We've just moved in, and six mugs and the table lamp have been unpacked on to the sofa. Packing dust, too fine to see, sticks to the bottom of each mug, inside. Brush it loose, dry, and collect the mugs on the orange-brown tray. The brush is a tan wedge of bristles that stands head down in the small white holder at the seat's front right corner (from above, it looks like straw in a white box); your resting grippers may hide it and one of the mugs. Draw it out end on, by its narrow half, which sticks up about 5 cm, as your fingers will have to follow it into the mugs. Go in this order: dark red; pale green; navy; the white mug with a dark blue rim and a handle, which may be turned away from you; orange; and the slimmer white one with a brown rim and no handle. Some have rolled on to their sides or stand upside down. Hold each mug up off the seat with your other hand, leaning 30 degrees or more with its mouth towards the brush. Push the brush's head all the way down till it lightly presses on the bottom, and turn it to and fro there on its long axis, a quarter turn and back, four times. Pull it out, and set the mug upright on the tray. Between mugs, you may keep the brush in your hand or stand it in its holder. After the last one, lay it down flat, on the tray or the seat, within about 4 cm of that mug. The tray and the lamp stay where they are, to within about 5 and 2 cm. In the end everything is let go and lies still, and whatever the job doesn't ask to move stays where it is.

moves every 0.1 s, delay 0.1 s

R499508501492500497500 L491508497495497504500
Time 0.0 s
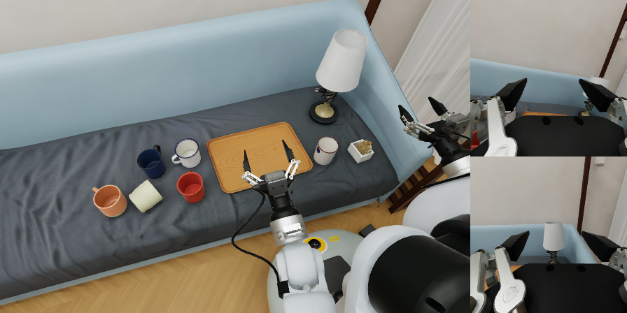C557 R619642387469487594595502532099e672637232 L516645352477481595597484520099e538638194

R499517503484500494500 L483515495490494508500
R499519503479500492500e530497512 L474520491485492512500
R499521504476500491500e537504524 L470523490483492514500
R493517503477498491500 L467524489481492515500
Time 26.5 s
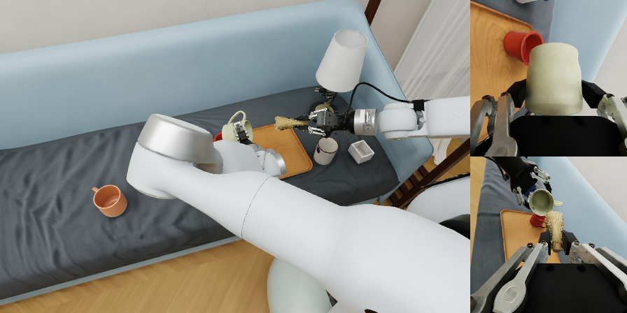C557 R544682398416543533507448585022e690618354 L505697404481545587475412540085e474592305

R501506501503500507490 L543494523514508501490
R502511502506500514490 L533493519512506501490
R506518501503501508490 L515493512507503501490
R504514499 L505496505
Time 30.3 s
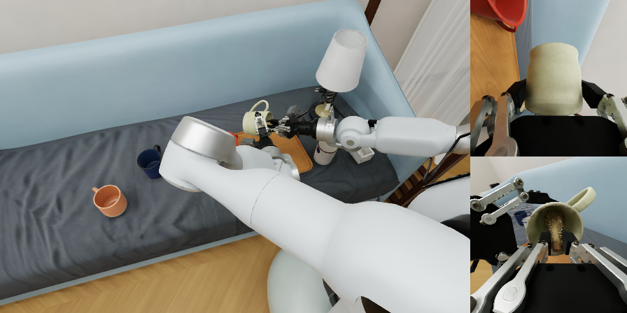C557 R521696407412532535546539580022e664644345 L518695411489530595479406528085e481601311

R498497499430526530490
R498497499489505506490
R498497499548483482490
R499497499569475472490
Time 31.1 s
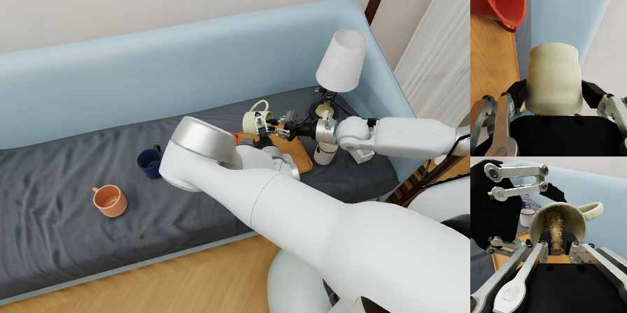C557 R521696408412530536521457588022e665642347 L518695411489530595479406528085e481601311

R499498499457514518490
R499498499433523528490
R498498498431524529490
R498497498431525529490e483536451
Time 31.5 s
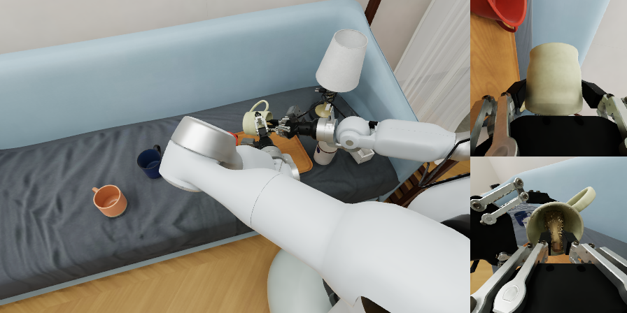C557 R521696407412532535546540579022e663647340 L518695411489530595479406528085e481601311

R498497498430525529490e475535448
R498497498489504506490
R498497499548483482490
R499498500569475472490
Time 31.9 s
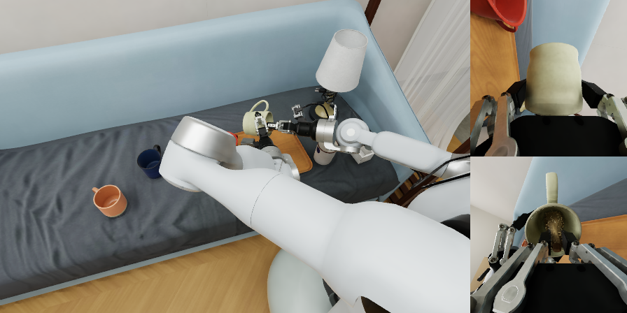C557 R521696407412531536548558566021e661653333 L518695411489530595479406528085e481601311

R499498501570475471490
R499499500570475471490e508473534
R499498500570475471490e504474530
R499498500512495495490
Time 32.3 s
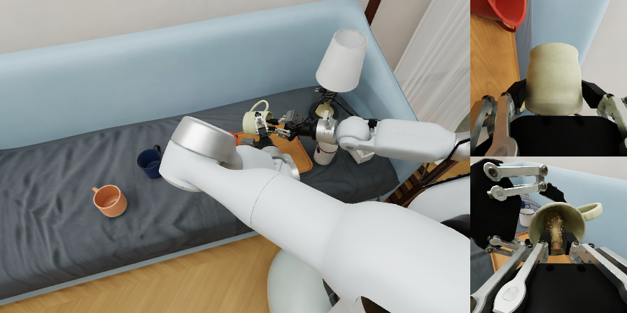C557 R521695408412531536526468591021e665645344 L518695411489530595479406528085e481601311

R499498499455515518490
R499498499433524528490
R498498497431524529490
R498497498431524529490
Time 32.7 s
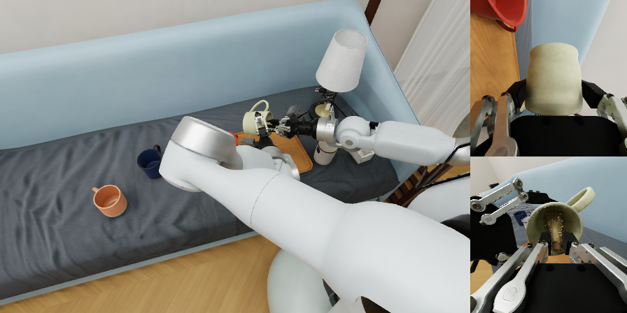C557 R521696407412532535546540580021e662650336 L518695411489530595479406528085e481601311

R497497498430525529490e470532448
R498497499489505506490e490511483
R498497498548484483490
R499498499570475472490
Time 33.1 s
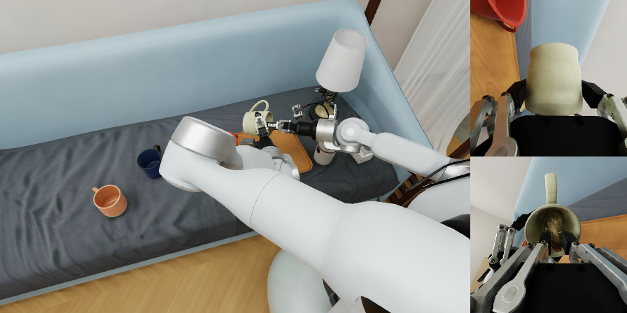C557 R521696407412531536548558566021e659655329 L518695411489530595479406528085e481601311

R499498500570474471490
R499498500570475471490
R500498500569475471490e507472534
R499499499511495495490e500498503
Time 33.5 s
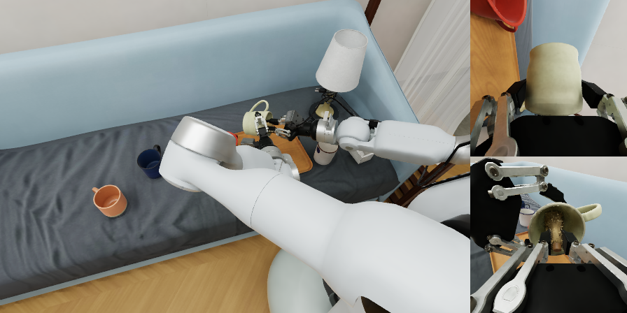C557 R521695408412530536520454587021e664647341 L518695411489530595479406528085e481601311

R499499499453516519490
R498498499432524528490
R498498497431524529490
R498497498431525529490
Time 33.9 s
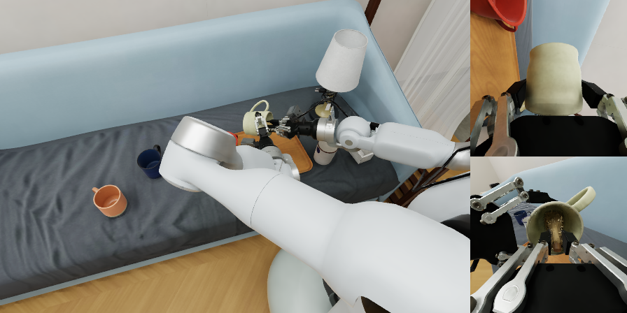C557 R521695407412532535546539580021e661652333 L519695411489530595479406528085e481601311

R498497498430525529490
R497497498489504506490
R498497500548484483490
R499498499569475472490
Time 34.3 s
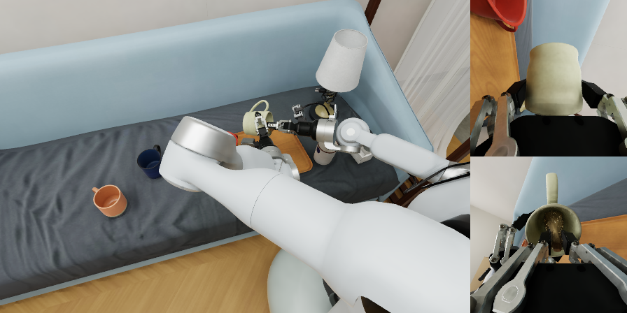C557 R521696407412531536548558566021e658656327 L518695411489530595479406528085e481601311

R500498500570475471490
R499498500570475471490
R499499500570475471490
R499499500540485483490
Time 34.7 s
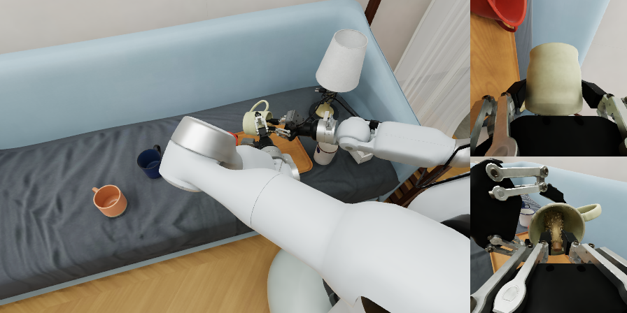C557 R521695408412530537520453586021e665647341 L518695411489530595479406528085e481601311

R499499499511495495490e501496505
Re500503497
hold
hold
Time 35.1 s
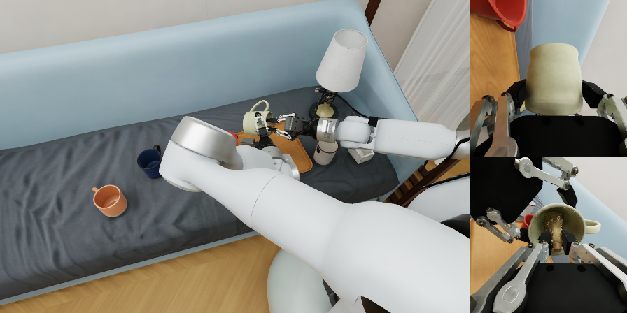C557 R521695408412530536514444582021e667644344 L518695411489530595479406528085e481601311

hold
R514494493
R530489487
R546486483 L498500501
R552484482 L495500501
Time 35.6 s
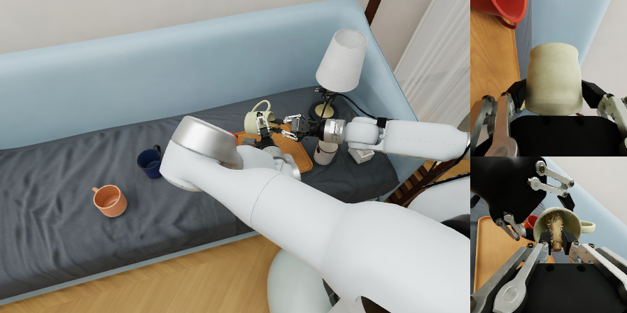C557 R530691403411530535514444582021e676641342 L520695411490531595479406528085e481601312

R550483481 L496500500
R548484482 L496500500
R543484484 L506506507498499489490
R539483486e537481482 L516511513496499478490
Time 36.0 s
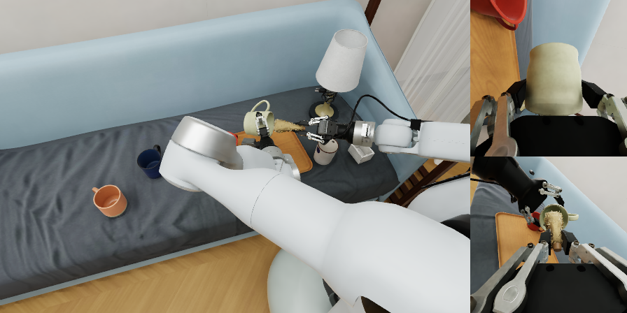C557 R546686397412530536514444582021e692635337 L520696411490532594476407529085e481601311

R539481486e536479481 L525513520494499470490
R541480484 L528515523493498466490
R537484486499500499490 L529516525491496465490
R530486489 L531519526489495464490
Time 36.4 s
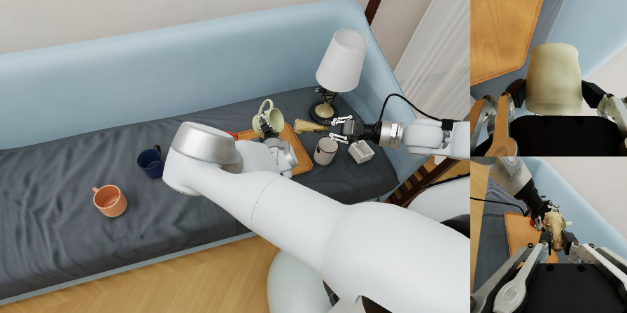C557 R563678391412531536514445582021e706626331 L531703419506544590434435537085e482605311

R516492495 L532520527487494464490
R506497498 L530520527486493465490
L525526524487493470490
L520532521488494474490
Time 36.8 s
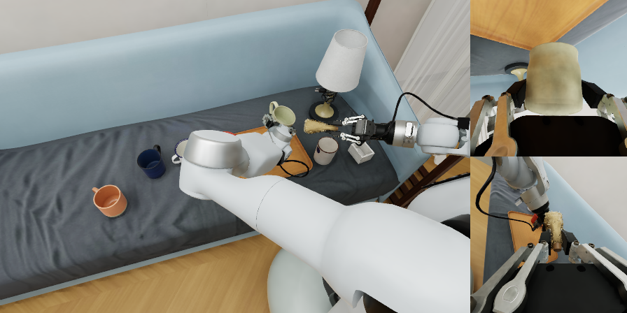C557 R567676389412531535514445583021e711622329 L544712429524554581409482538085e488614313

R502500501 L509540511492496485490
R502500501 L499541505497497495490
L497536500
L500528499
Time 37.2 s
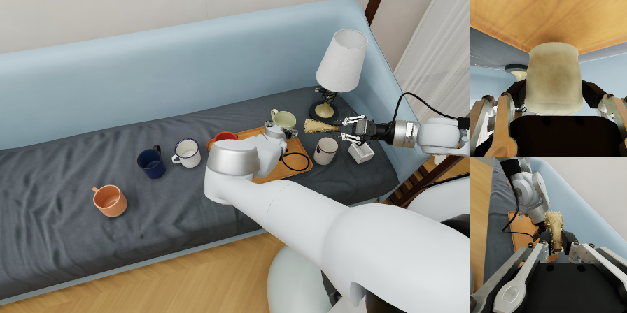C557 R567676390412531535514445582021e711621329 L547728432528556578407497536085e497624315

L500517501
L499511501e508511497
L500504500500500499514e503507497
L501503498500500499514
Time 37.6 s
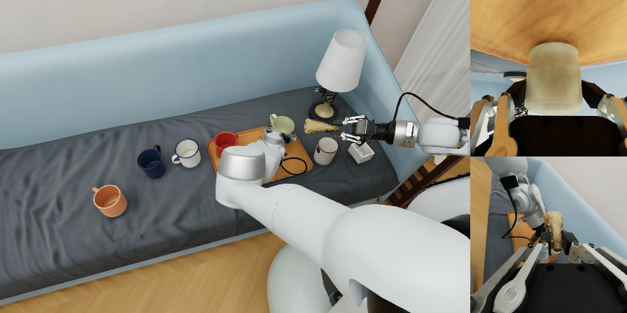C557 R567676390412531535514445582021e711621329 L546732433528556578406498535085e501628315

L501503498500501500513
L501503498499501500505
L502503498
L503502498
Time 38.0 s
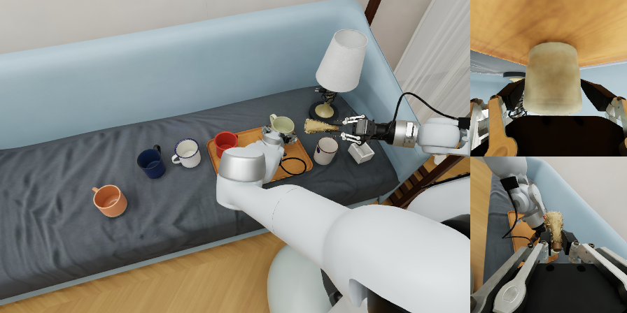C557 R567676390412531535514445582021e711621329 L546732432528556578407498536097e501628315

L502501498
hold
hold
hold
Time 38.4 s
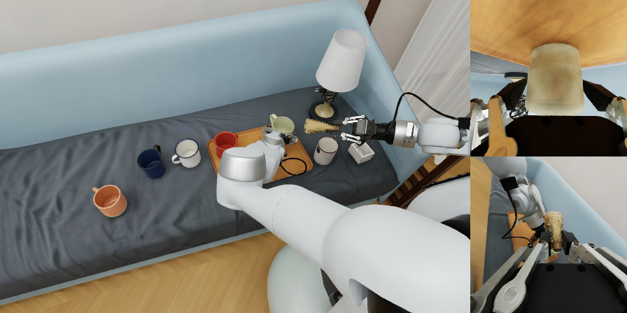C557 R567676390412531535514445582021e711621329 L547732432529556578407498536097e499628314

hold
L494489485
L488479471500499500500
L478469460500497500500
L478464454499497499500
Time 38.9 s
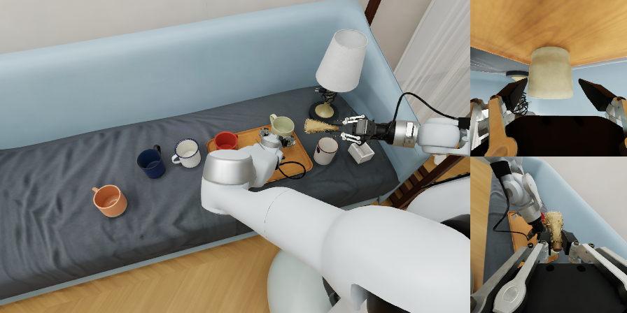C557 R567676390412531535514445582021e711621329 L541726423526556578406497533097e489622307

L466466460498496499500
L454470469498494499500
L443477475498492499500
L440483475497491499500
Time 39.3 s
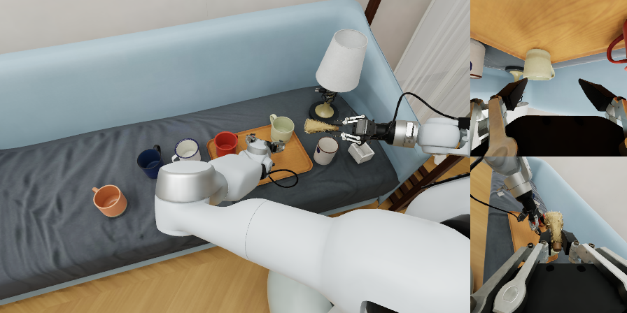C557 R567676390412531535514445582021e711621329 L523715408520559578403500525097e474612293

L439489475497490499500e479487460
L438491477498490500500e483490460
L438495476498490500500
L437497475497490499500
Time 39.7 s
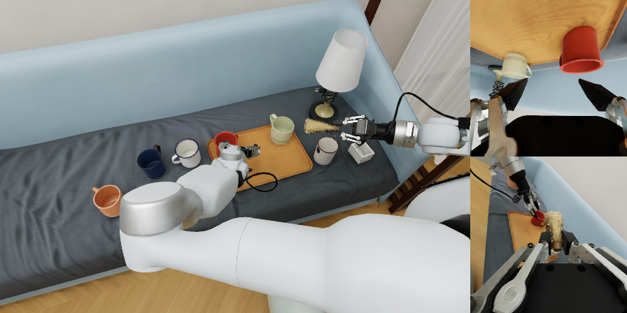C557 R567676390412531535514445582021e711621329 L498712398510562578401501511097e466606279

L437498475497489499500
L435498475498489500500
L435498476499489500500
L433499475499489500500
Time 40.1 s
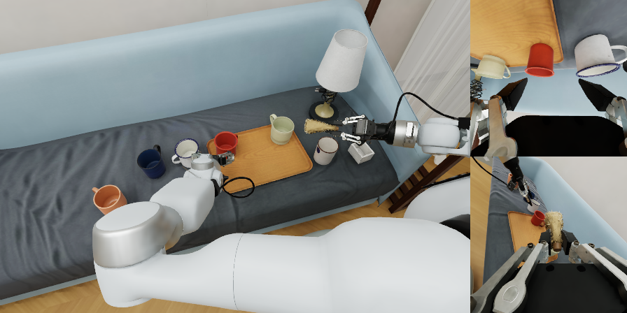C557 R567676390412531535514445582021e711621329 L474711388499565576400503497097e463601268

L433499475498489501500e497496474
L432499475498489501500e498498476
L434498475499489500500
L433497474499489500500
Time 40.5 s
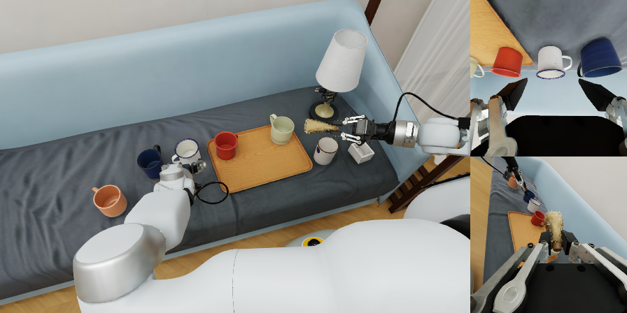C557 R567676390412531535514445582021e711621329 L449711378488566574402503482097e462599259

L436497476499490501500
L439498479500491501500
L458506495500493501500
L473514508500494501500
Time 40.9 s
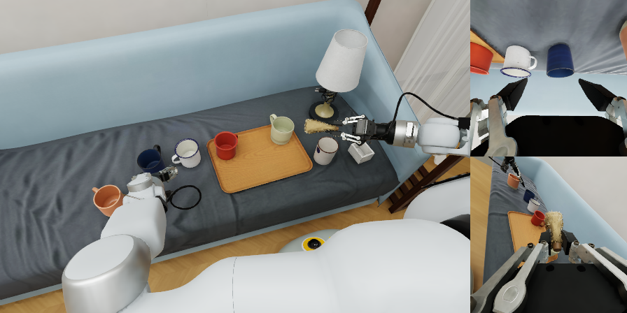C557 R567676390412531535514445582021e711621329 L426711370479567571405502470097e462599257

L492511512
L497504505
L496500499
hold
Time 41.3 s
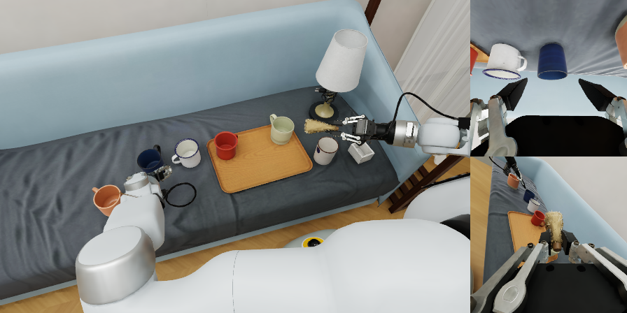C557 R567676390412531535514445582021e711621329 L425714373478567571405502468097e462601261

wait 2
L496509508
L494519516
L493527524
L490530527
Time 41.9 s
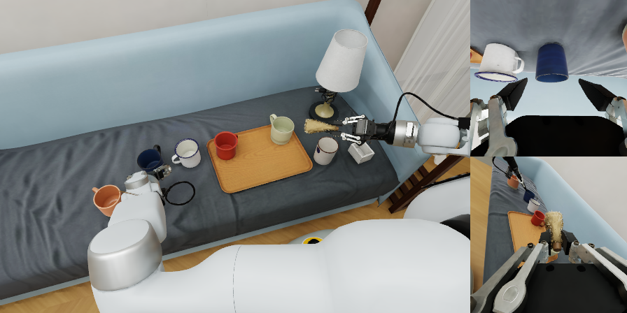C557 R567676390412531535514445582021e711621329 L423720378478567571405503468097e465607268

L488529527
L488527526
L489520519
L491515514
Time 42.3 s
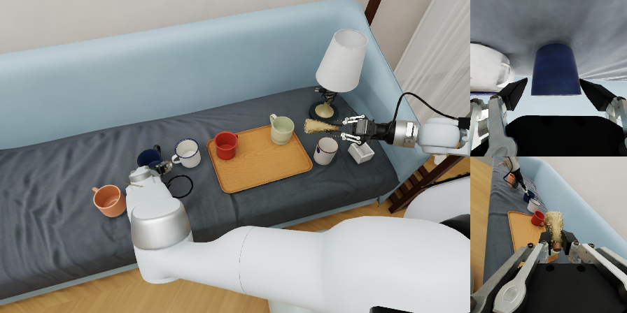C557 R567676390412531535514445582021e711621329 L421729388478566571405503468097e471617280

L493508506499500500460
L497503502500500500460
L497500499500500500460
L499500500500500500460
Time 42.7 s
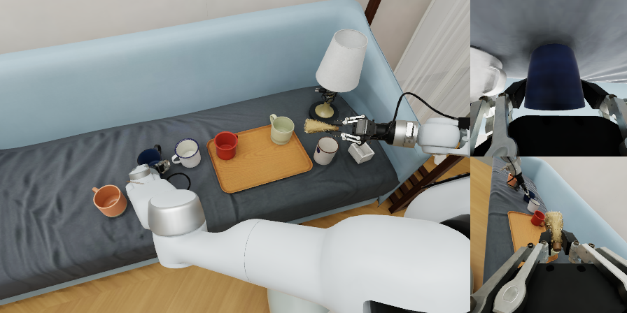C557 R567676390412531535514445582021e711621329 L419732390478567571405503468088e475622286

L499500500500500500460
L501500501500500500460
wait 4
L501481501
L501462501500501501490
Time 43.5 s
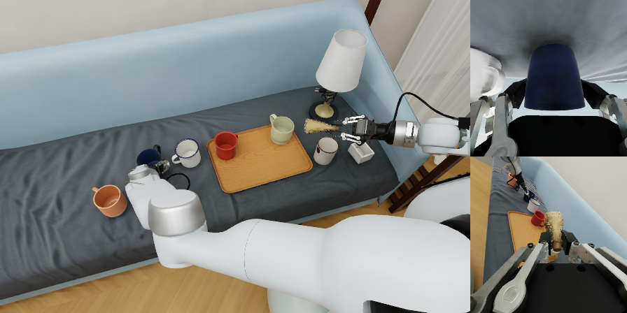C557 R567676390412531535514445582021e711621329 L419731389478568570405502468088e473618283

L508442506503505506490
L518436508504508510490
L545447512505512512490
L559456516505514514490
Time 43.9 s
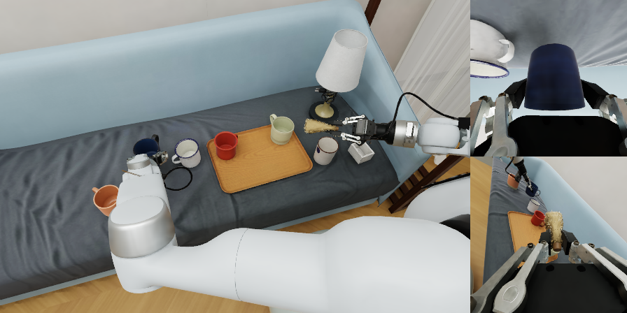C557 R567676390412531535514445582021e711621329 L423709391474562574404489476088e465606274

L571471516505515516490
L571478516506515519490
L573486515505515521490
L573490514505515522490e504512508
